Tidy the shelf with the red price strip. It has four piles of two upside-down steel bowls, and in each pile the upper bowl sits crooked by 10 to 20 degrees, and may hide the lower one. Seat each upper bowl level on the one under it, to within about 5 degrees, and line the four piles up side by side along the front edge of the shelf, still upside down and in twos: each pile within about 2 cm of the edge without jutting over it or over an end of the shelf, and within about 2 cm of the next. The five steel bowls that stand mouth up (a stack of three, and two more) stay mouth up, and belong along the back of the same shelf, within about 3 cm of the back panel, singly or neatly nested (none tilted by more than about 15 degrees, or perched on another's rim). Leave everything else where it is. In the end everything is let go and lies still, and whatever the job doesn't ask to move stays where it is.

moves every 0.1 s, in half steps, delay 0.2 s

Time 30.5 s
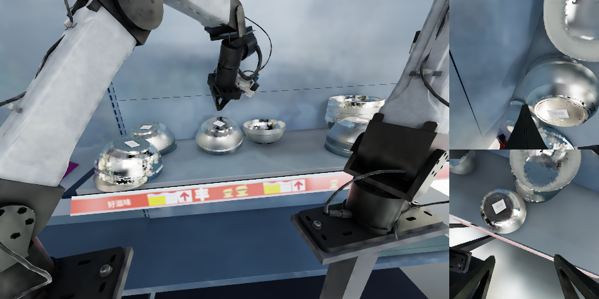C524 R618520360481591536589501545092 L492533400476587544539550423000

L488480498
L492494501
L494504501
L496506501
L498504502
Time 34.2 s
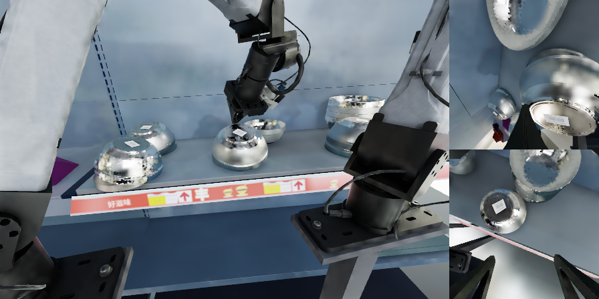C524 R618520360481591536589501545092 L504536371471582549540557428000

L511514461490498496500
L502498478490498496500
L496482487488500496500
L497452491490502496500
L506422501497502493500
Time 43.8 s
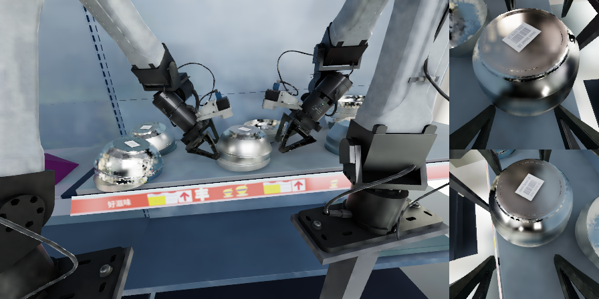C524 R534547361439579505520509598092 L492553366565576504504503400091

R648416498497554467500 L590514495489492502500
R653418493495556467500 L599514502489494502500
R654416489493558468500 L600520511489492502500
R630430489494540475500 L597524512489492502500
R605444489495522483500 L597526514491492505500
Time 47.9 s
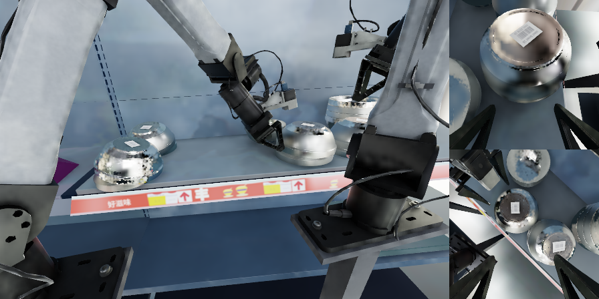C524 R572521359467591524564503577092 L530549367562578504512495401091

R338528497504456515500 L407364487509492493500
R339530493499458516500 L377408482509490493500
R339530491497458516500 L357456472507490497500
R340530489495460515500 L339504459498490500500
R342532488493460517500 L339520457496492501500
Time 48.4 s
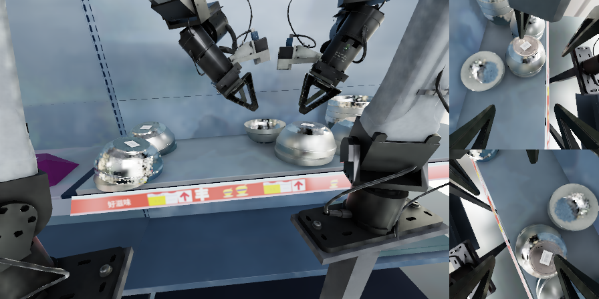C524 R540526361454588512530503595092 L509522364563577511519498402091

R344538484489460516500 L341518455498494500500
R345540482488460514500 L345512456502496498500
R346538485490458512500 L347510454507498497500
R345530490492458513500 L349510455507498497500
R344522498495456515500 L351512457509500497500
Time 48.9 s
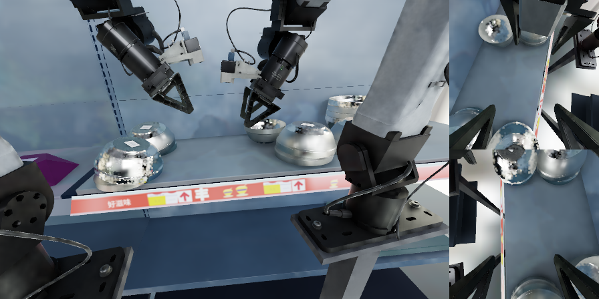C524 R506533361446584494495504600092 L473522356560578517533494406091

R342520498497454516500 L353512459511502496500
R342522498500458514500 L352516461511504498500
R343522496502464514500 L351520467512504498500
R369518496500476510500 L370558478514506500500
R397514495499490508500 L388596481514506502500
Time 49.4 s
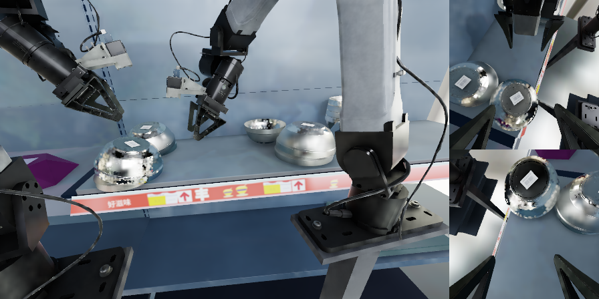C524 R473540362445580475465506593092 L439523347559578522545491411091

R441506498 L430610482508510501500
R472500497 L464610476500510498500
R488500498 L491574480499510496500
R490500498 L503542482497506495500
R490500496 L507524485497504495500
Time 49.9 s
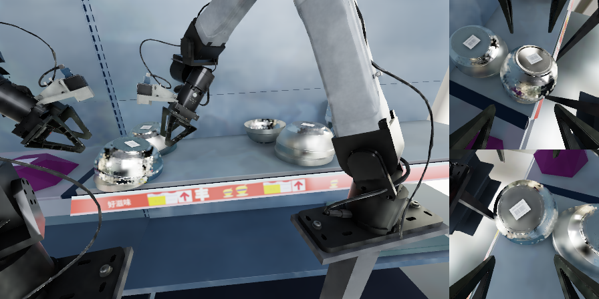C524 R458542362445578471458504591092 L419538345557577528546499411091

R490500496 L506522487
R492502497 L506522487497502495500
R494502497 L506522487495502495500
L504518488
L503510492
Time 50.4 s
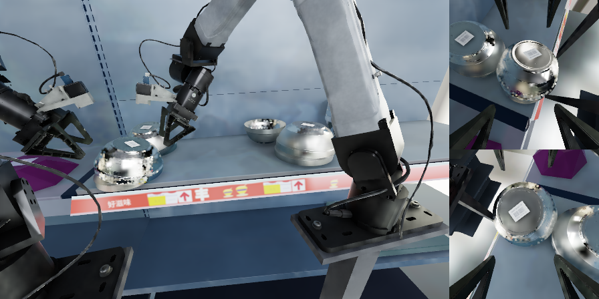C524 R457542362444578471459504591092 L419540344558576527544499410091

L501506496
hold
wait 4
R494524499510500504500 L504510503510500504500
R486548498519502507500 L506522503519502509500
R494576485520504503500 L512522502525502510500
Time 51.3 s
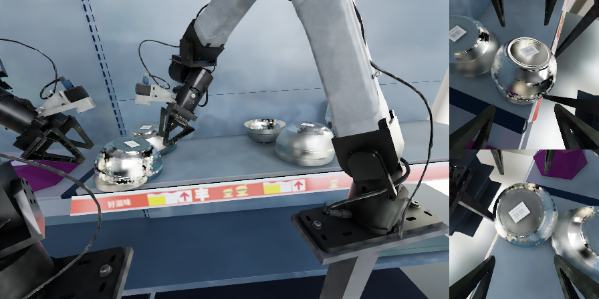C524 R456542362443577472458502591092 L419543344559576526543497410091

R506586479520506499500 L511512506531502511500
R510570488519508497500 L511502510529502509500
R516558490513508494500 L511498508523502506500
R517536497507508493500 L509490508516502503500
R519526497503508492500 L505484507512502500500
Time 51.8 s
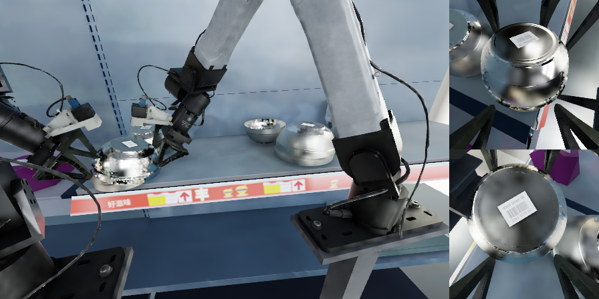C524 R450553361435574484458483589092 L420551343553577536541513410091

R521524497502506490500 L505482507510502500500
R521522495502506490500 L505482507508502499500
R519520497502504490500 L507482507508500499500
R521520497502504490500 L507482507508500499500
R514512498501504494500 L505486507506500499500
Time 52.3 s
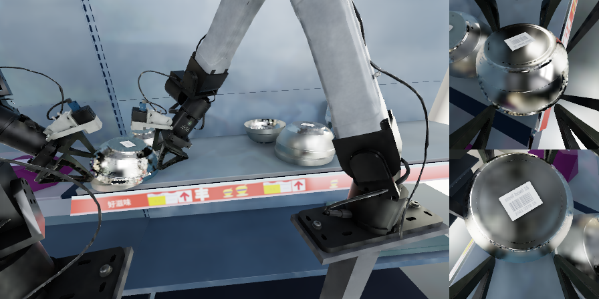C524 R450555361434574486460481590092 L421551343553576538541516410091

R511506498 L503492505
R506502499 L502496502
R506502499
R506502499
R504502499
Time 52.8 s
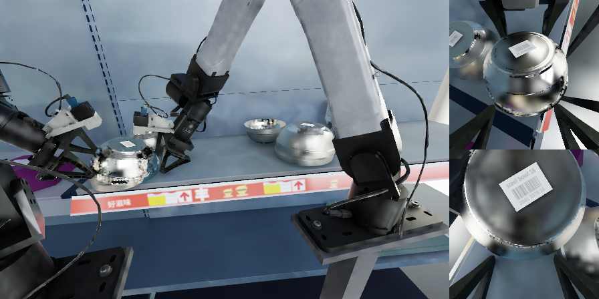C524 R452557361436576487461482590092 L421549344553574540541519411091

hold
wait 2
R490500496500498498500 L500502502498500500500
R479498492498498498500 L501502504496500499500
R461480479495492505500 L513500508497502493500
R445462464493486515500 L523496510500504490500
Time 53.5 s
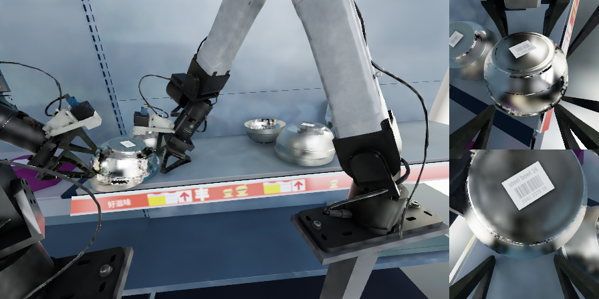C524 R452557360436576487461482590092 L421549344553574540541519411091

R441450466492482521500 L527494511502504486500
R436440459489478527500 L533492512503504484500
R432424468485478528500 L521484522501502482500
R427406478483476528500 L509476532501500480500
R426406480480476525500 L504478535497498479500
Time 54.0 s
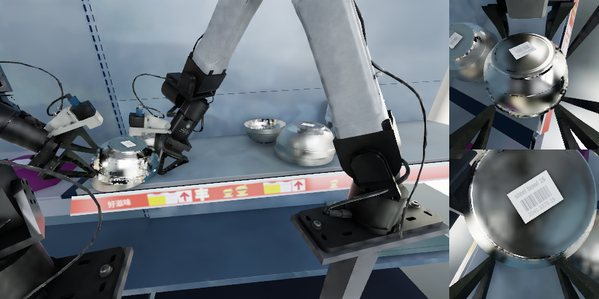C524 R451557359438578487461485591092 L422549345554574540541518411091

R431410476477476527500 L503484533497496479500
R436424469476476524500 L505492529494496477500
R439432465472478522500 L506494527492496476500
R437438465470480521500 L503498529492496476500
R437440465470482523500 L503500529493496479500
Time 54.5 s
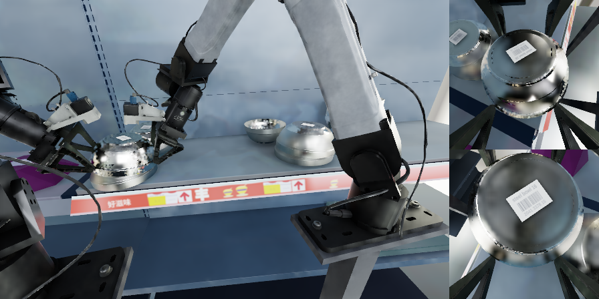C524 R449551361443580481460493591092 L420548346558574535542509410091

R439442465473482526500 L506498527497496481500
R441444462477482529500 L510492526503496484500
R445446463481484529500 L512488524505496485500
R455458468484486524500 L510488524504496487500
R457462466484486524500 L510488524504496487500
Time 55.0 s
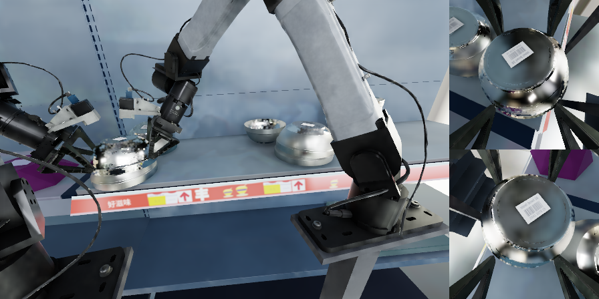C524 R447549361445579474458501591092 L419549347561573530543502410091

R457462468484486524500 L510488524506496487500
R463466467485486520500 L511488522508498489500
R463466465485486520500 L511488522508498489500
R469470466487488518500 L511488522508498489500
R471472465487488518500 L511488520508498489500
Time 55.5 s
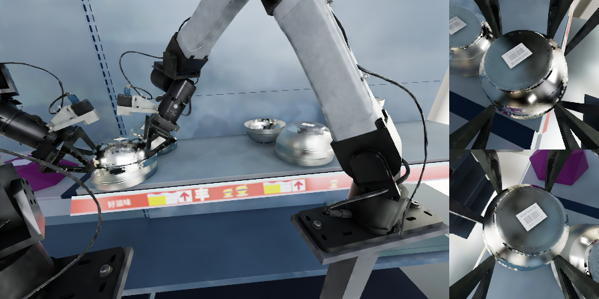C524 R445548361443577473458501591092 L419550348562572530544500410091

R473472465487488518500 L511488522508498491500
R496480487494494509500 L495488505503500494500
R519488507500500500500 L481488491500500500500
R531480507498500498500 L480478487497500504500
R543476511 L477478480496502510500
R546466514500504500500 L477472480494504513500
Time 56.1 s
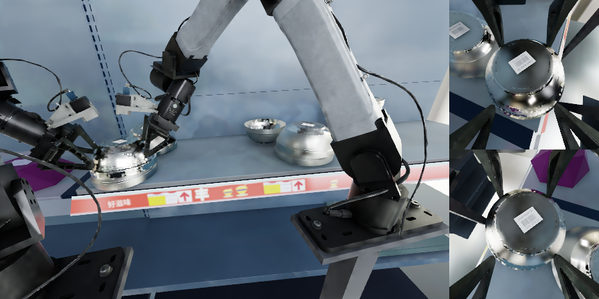C524 R445547360443577471456502590092 L420548347564571530544498410091

R552460517500504500500 L473466477495504519500
R541462519 L474476484497504518500
R527470519501504504500 L476490488497502516500
R518478513 L479500490498502512500
R516482511 L481502491498502510500
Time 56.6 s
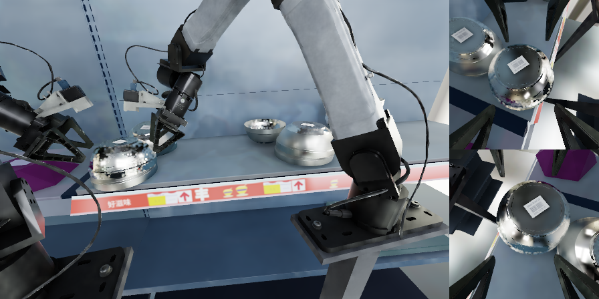C524 R451545359446579469456505590092 L419542345562573527544496410091

R516480513 L483500491498502510500
R516480513501504504500 L483500491498502510500
R512482510 L487498494499502508500
R507488505 L490498496
R502496502 L496498499
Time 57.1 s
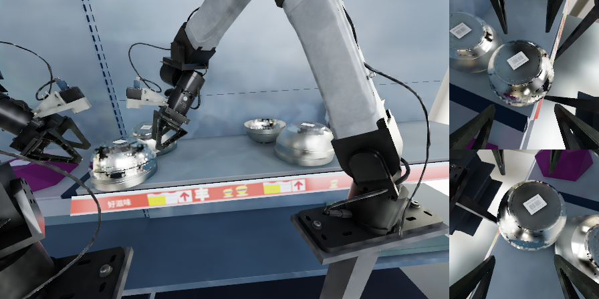C524 R453544360445578470457504590092 L417542344560575526544496410091

L498500500
hold
hold
hold
hold
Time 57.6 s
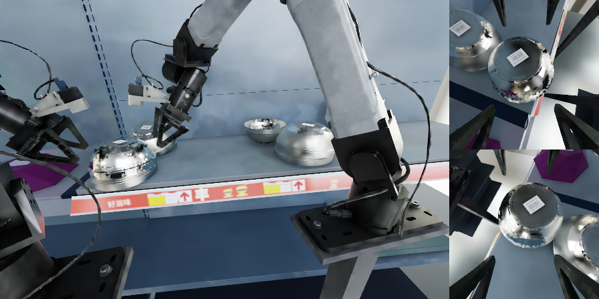C524 R453542361444578470457504590092 L416542343559577526543497410091

R553488499499524494500 L501520506
R606474495500548488500 L500540510
R644456498499568484500 L502558512
R647448506501576482500 L511574506493500493500
R649460507499578480500 L519572497490498488500
R653474505496580475500 L523560496490500488500
R659478504494582475500 L525542494491500490500
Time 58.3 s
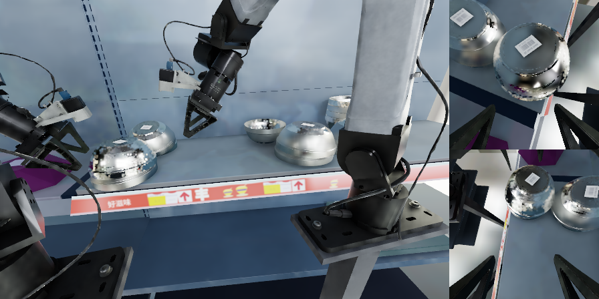C524 R477534358441580489487504599092 L413548347556578529543503410091

R659474506496582475500 L526530492491500490500
R659474506498580475500 L528524492491498490500
R659474506498578475500 L529522495491498490500
R661474505498574477500 L529522497491506490500
R662474503498570477500 L524520500491512490500
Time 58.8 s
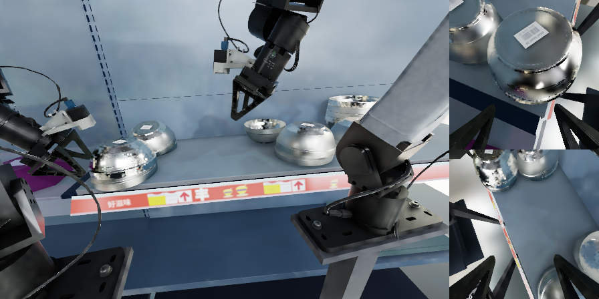C524 R510526356452587515538505592092 L413552347556578529543502410091

R633476504499546482500 L543520509493520491500
R604476507502520486500 L560516520495528495500
R559478512506502491500 L589514525497536495500
R524484512505492495500 L605512530497538495500
R503488509503490496500 L616514521495526493500
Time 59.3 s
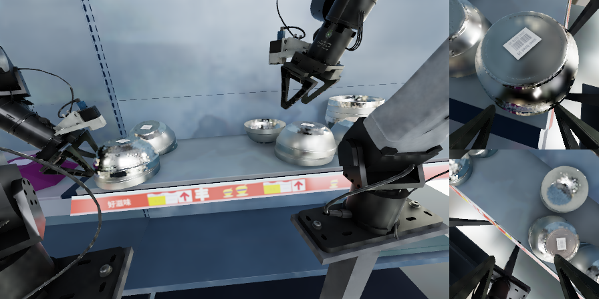C524 R538521354470591527571503570092 L420553350559578521533500406091

R501490508502494498500 L617514515495512493500
R501492508 L621512504493498491500
R501492508 L627504493489494490500
R501494506 L629500491488492490500
R501496504 L627502491486490489500
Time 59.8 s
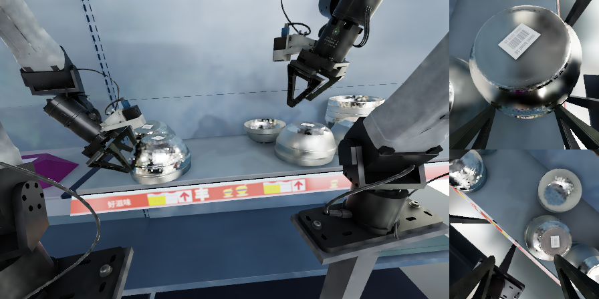C524 R540520355470591528569500573092 L443554356560579513515504401091

L625504490484488489500
L623506490482488489500
L621508492481488491500
L619510493481488491500
L616510497481488493500
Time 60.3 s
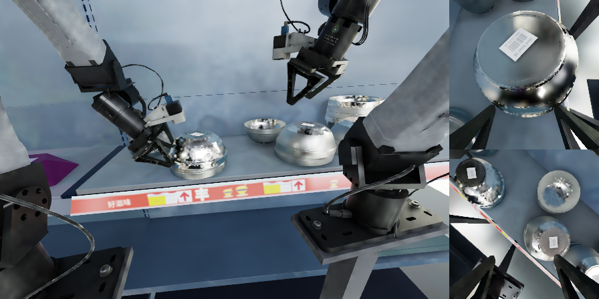C524 R540520356470591528568500573092 L465553359562578514514506401091

L609514500480488497500
L599518504480488499500
L589520513482488499500
L569522513484488501500
L555524509486490502500
